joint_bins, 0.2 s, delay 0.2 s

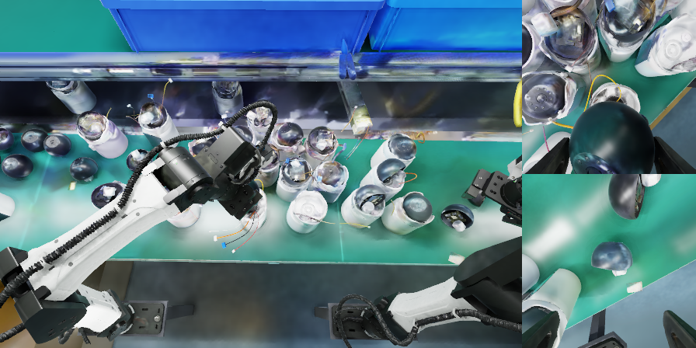R joints -44 105 98 -79 0 -9, 254 -555 159, 5 -4 -100, -58 -81 0, 93. L joints -47 99 97 -65 1 -1, 269 11 202, 24 -29 -93, -73 -68 2, 72. Camera 43 -33 825, 39 1 -92, 1 -100 0

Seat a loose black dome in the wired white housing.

128 128 128 128 128 128 255 128 127 123 133 128 127 184
